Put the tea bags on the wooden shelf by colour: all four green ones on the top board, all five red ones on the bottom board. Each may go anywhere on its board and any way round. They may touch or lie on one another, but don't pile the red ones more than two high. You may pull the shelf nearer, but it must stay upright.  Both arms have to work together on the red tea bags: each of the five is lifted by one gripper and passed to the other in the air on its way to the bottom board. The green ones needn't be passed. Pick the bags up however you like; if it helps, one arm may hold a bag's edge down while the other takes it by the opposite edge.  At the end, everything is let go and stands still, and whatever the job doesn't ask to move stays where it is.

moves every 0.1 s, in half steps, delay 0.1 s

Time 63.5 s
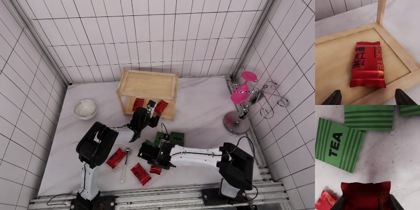C556 R501721323483594531593525473049 L495723388547547575585499448067

R474424558514520587490 L466426400473488452525
R466412562518520591490 L479418388454480429513
R462398566520520597490 L488414381439476414500
R462390568522518600490 L494418373432476405500
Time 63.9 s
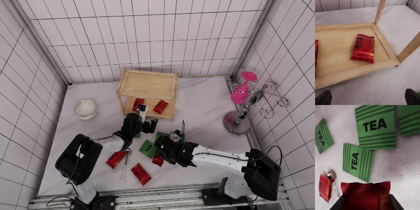C556 R503716332458581540574557463049 L489711373551546573586468459091

R464386568524518600490 L494426369426476403500
R466386566526518598490 L492438367422474403500
R468382564528518600490 L490442367418474403500
R474372564530518600490 L490442369420474403500
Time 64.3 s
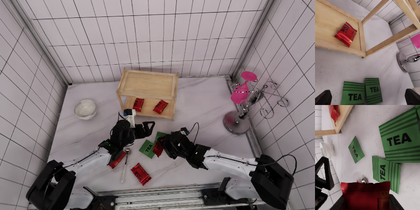C556 R503711341438559552542581459049 L488698354562540567562423488091

R480362565532518602490 L486442371420474405500
R484382559528516588490 L491454385431480417500
R489406549523514576490 L492466401440486432500
R490418529521506555490 L494494439457490457500
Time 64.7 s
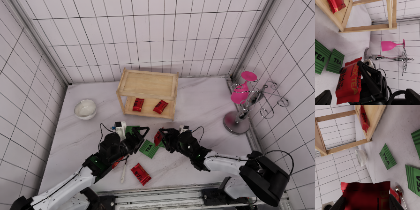C556 R502705350430532564507592462049 L488685336572529563522404518091

R491420515519502541490 L492512469471492478500
R494422508520498531490 L493520490483494491500
R496436506517498523490 L493518492490498497500
R498448502513498517490 L494512494
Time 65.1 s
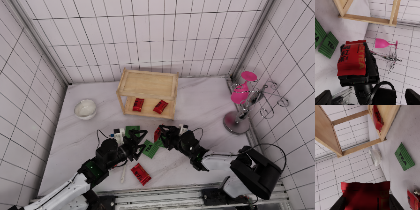C556 R501700352428521567495594465049 L487685333573529562513405530091

R498458502511498513490 L494510494
R500464500509498511490 L496506494
R500468500509498509490 L496500494
R500476498506498506490 L498496498
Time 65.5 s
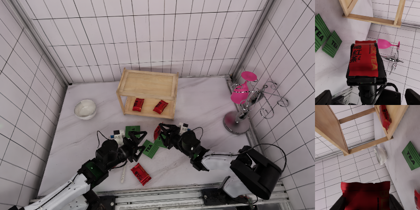C556 R501697352428516567491594468049 L487687332573531561513406531091

R498484498504498504490
R500494498
hold
hold
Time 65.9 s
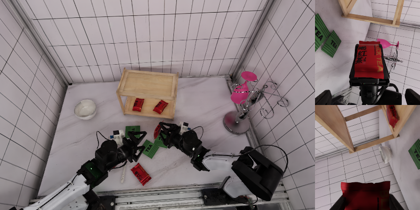C556 R501695352427513567489595470049 L486687332573530562513406531091

hold
L525492518510504497500
L548482535516506495500
L559484546518506495500
L563482548516504495500
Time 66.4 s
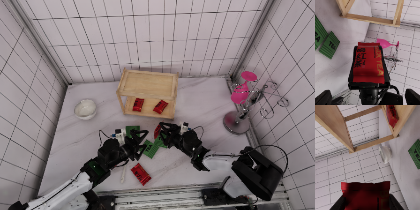C556 R501695352427513567489595470049 L491692335573533560516407532091

L559468546517502491500
L557456548517500489500
L538468534513500491500
L519480519510498495500
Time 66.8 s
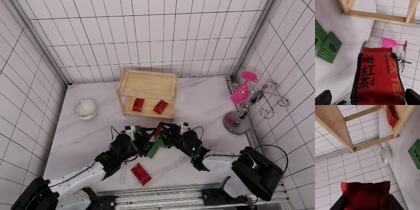C556 R501695352427513567489595470049 L499694340575533558517406531091

L507478510510498495460
L505478508508498495460
L503482508508498497463
R500494502 L502492506504498500484
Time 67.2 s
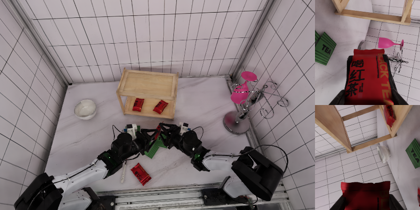C556 R501696351426515566490595469049 L499692341575529559515405528050

R500494502 L502492506504498500486
R500494502 L502492506504498500487
R498494502 L502492506504498500487
R500494502 L502492506
R500494502 L502492506
R500494502 L502492504
R498494502 L502494504
R498496502 L502494504
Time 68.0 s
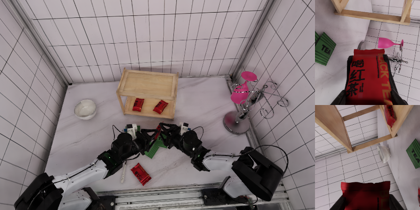C556 R501696352427514566490595469049 L499692341575529559515405528049

L502494504
R498496502 L500494504
R498498500 L500494502
R498498500 L500494502
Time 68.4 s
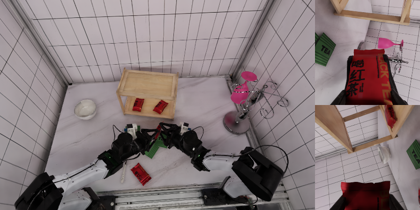C556 R502696352427514567490595469049 L499692341575529559515405528049

R498496500 L500496502
R498498502 L500496502
L500496502
L500496502
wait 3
R498494498500500502540
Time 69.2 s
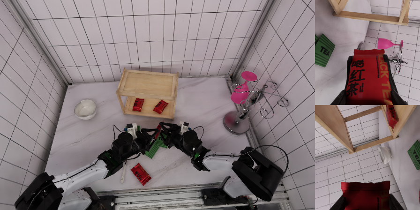C556 R502695352427514567490595470049 L499692342575529560515405527049

R500486496502500504540
R517496479500498498530
R535506460499496492505 L500506496
R556504441497486482500 L491518515512504525490
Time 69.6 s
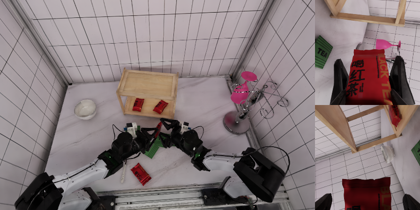C556 R503691351427509567486595471091 L499690342574527561514404525049

R570514434494476470500 L480528535531508550490
R587494449495464458500 L466548558543508577490
R599486462495456448500 L453566569550506593490
R583488485493464447500 L445582571550506603490
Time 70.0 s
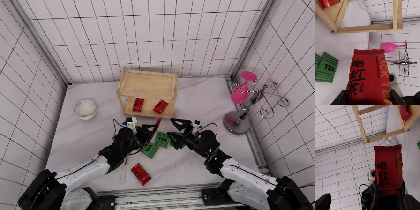C556 R518678347423511563494597476091 L496693351567534566539408507049

R561490492493468455500 L442590568551506607490
R523540479484472465500 L438590568549504605490
R504574472480476473500 L438588566548504603490
R496576474481482481500 L440580568548504599490
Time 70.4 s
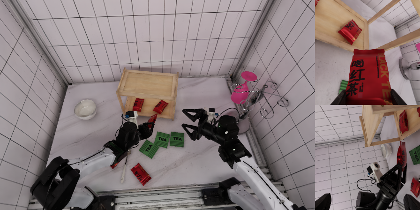C556 R527672348420522557510597476091 L488708361548548574579440487049

R495556482487488487500 L441570570548506595490
R499542486493492490500 L448554569549506587490
R499536490495494492500 L452542565547506581490
R501534492497496492500 L467516546535504554490
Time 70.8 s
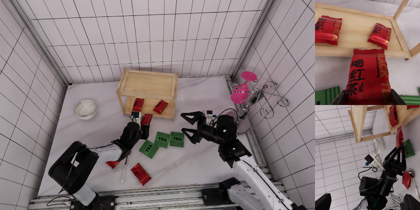C556 R526675347419526553513595473091 L481721371529550582596484475049

R499532492497496492500 L480494529524502532490
R500532494497496492500 L489482517515500513490
R500526496496498494500 L493486510510498507490
R500516498 L494496504
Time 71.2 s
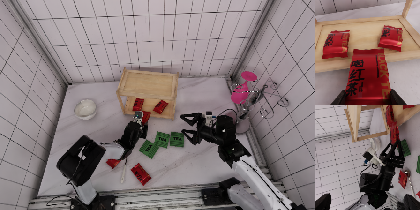C556 R526678346419529551516595472091 L479721374525544586596499473049

R500506498 L492502499
L494504500
L496506498
L498506498
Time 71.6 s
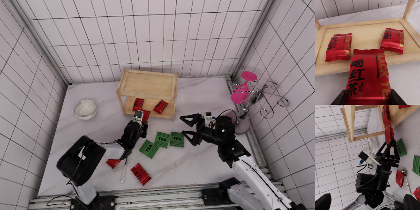C556 R526679346419530551517594472091 L478720375523544587596501474049

L498506498
L498506498
L498506498
L498506498
L498504498
L498504498
L498504498
R486502497502506502500 L507514520
R470506496502510502500 L513522543
R441518480504510504500 L524528570
R423518475506510504500 L531518584
R428520473504508504500 L535510580504504496490
